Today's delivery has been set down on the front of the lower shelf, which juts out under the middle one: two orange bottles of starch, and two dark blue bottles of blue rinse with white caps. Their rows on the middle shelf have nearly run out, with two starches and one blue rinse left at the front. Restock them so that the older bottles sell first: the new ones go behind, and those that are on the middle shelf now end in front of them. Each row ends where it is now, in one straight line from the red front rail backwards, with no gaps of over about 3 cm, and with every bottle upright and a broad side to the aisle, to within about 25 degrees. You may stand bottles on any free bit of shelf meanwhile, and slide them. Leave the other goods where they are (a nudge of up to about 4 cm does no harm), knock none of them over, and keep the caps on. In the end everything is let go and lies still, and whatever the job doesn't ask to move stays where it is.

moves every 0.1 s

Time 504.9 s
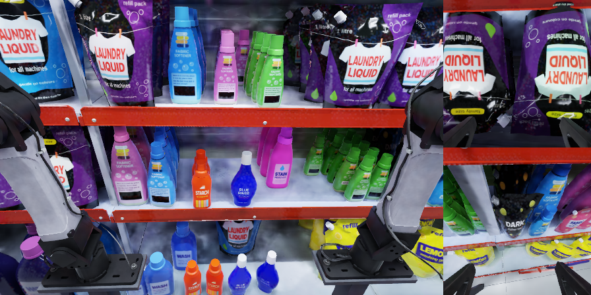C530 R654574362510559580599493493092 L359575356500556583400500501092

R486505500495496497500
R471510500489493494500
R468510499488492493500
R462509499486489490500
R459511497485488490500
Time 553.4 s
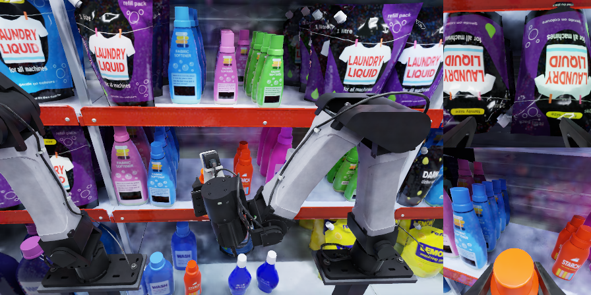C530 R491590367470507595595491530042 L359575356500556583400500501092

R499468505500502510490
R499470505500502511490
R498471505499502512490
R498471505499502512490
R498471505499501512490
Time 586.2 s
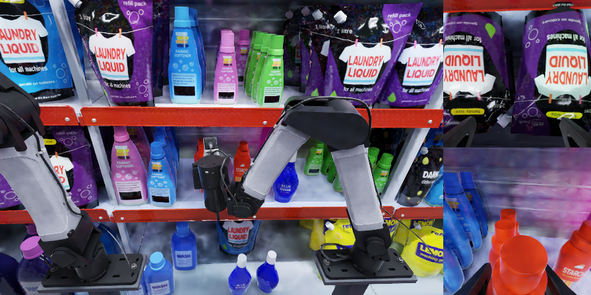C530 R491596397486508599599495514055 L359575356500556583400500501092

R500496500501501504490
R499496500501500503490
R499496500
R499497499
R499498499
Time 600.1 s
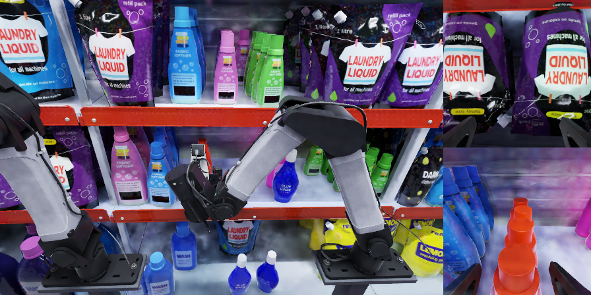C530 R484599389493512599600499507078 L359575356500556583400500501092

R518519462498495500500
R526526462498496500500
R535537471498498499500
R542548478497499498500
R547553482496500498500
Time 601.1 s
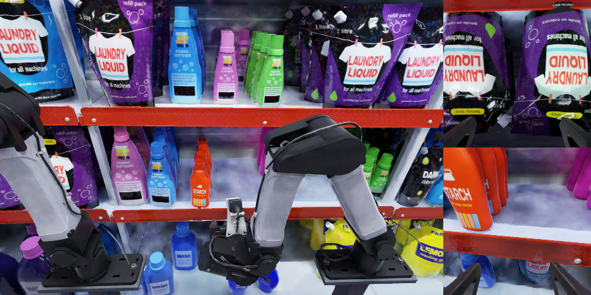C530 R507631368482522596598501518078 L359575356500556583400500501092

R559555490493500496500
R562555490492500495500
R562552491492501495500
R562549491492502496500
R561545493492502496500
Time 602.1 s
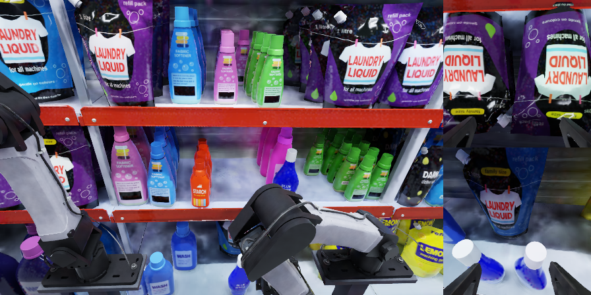C530 R537664360480538590598504520078 L359575356500556583400500501092

R523499505500502495500
R522497506501502494500
R522496506502501493500
R522496506502501492500
R522496506502501492500
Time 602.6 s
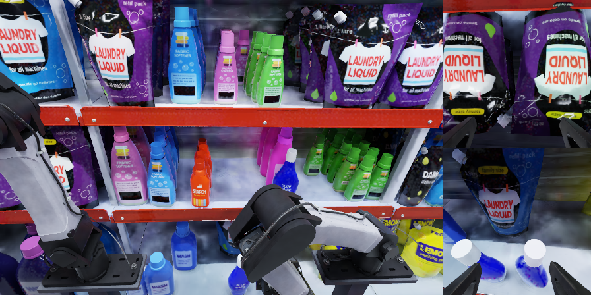C530 R538664360480539590598507518078 L359575356500556583400500501092

R522496506502501491500
R522496506502500491500
R522496506502500491500
R522496506502500490500
R522496506503500490500
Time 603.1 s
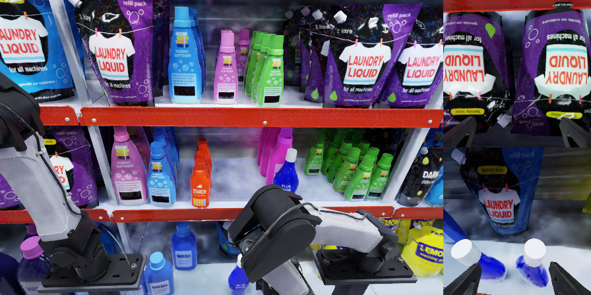C530 R538664360480539590598508518078 L359575356500556583400500501092

R522496506503500490500
R522496506503500490500
R522496506503500490500
R522496506503500490500
R521496506503500490500
R516496505502500492500
R510498503501501495500
R506499502501501497500
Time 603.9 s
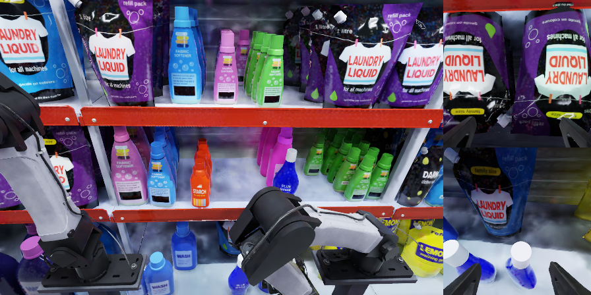C530 R542664361482539591598502518078 L359575356500556583400500501092

R505499502500500497500
R504499501
R503499501
R502499501
hold
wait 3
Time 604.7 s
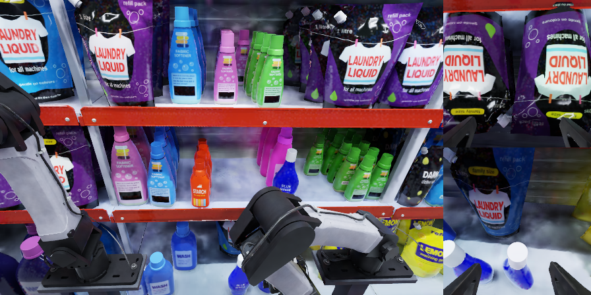C530 R543663361483539591598501518078 L359575356500556583400500501092

hold
hold
hold
hold
R493512507504504504500
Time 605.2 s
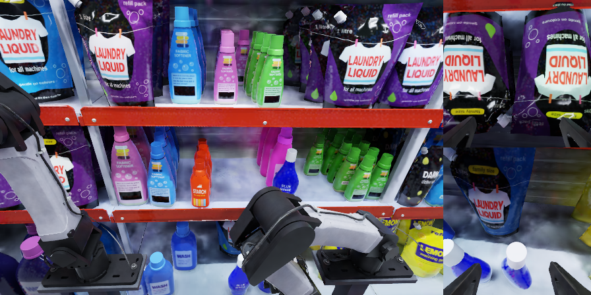C530 R543664361483539591598499518078 L359575356500556583400500501092

R488522513508507507500
R486525515509508508500
R490521515510506507500
R494514513511504505500
R496514512510503504500
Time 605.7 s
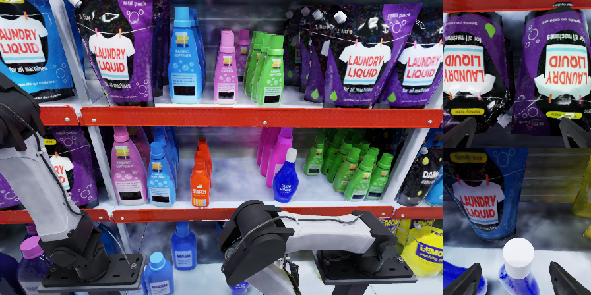C530 R542674366491533594600501509078 L359575356500556583400500501092

R497511511510503503500
R497507510508502503500
R496505508508502503500
R498504507507501502500
R498505506507501502500
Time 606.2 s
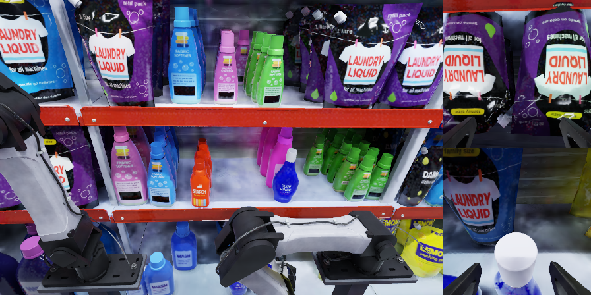C530 R542678368494528596600502506078 L359575356500556583400500501092

R500505506507501501500
R500506506506502501500
R500503506506501500500
R501500505506501500500
R500498504505500500500
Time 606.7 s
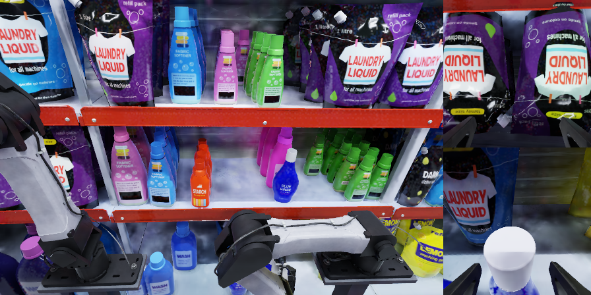C530 R543681370495526596600501504078 L359575356500556583400500501092

R499498503505500501500
R499498503505500501500
R499498503505500501500
R499498503504500501500
R499498503504500501500
R499498503504500501500
R499498503504500501500
R499498503504500501500
R499498503504500501500
R499498502504500501500
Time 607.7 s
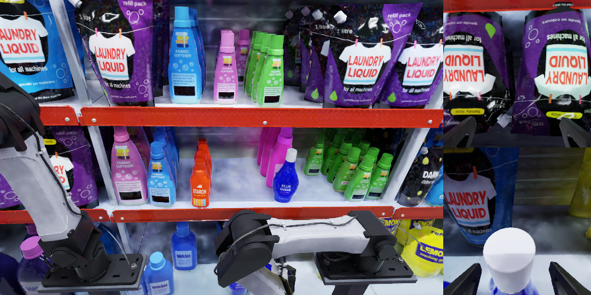C530 R543681370496525597600501504078 L359575356500556583400500501092

R499499502504500500500
R498499501
hold
R501498501
R502499501
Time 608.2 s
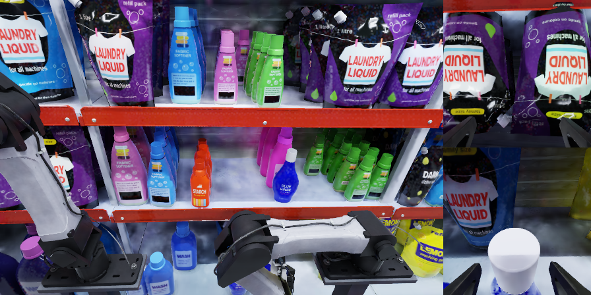C530 R542681370495523597600502505078 L359575356500556583400500501092

hold
hold
hold
hold
hold
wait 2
